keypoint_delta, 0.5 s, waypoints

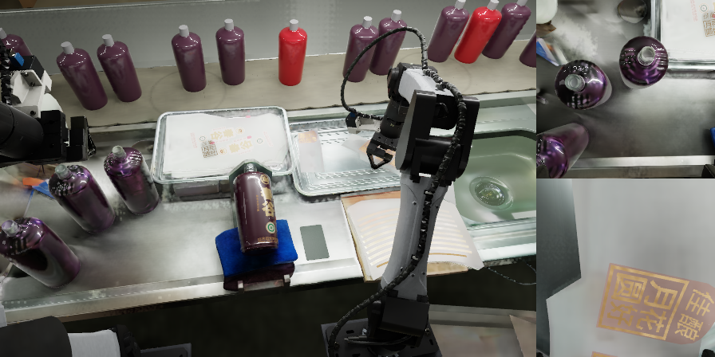R 307 693 602, 0 100 0, 51 0 86, 92. L -317 397 345, -5 88 48, 99 -1 12, 93. Camera 711, 1 80 60, 100 -1 0

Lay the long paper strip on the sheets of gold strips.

R500501499503499503496501495 L500500500
